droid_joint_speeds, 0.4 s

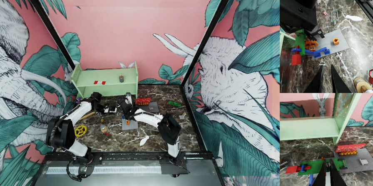R joints 54 109 81 -15 44 35, 386 23 169, 87 1 -49, 0 -100 -1, 7. L joints -8 92 65 -49 43 92, 302 147 130, 8 -70 -71, -96 14 -24, 17. Camera -106 -46 891, 63 -2 -77, -1 -100 2

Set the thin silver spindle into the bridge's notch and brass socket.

[0.00, -0.01, 0.00, 0.00, 0.00, 0.00, 1.00, 0.00, 0.00, 0.00, 0.00, 0.00, 0.00, 0.83]
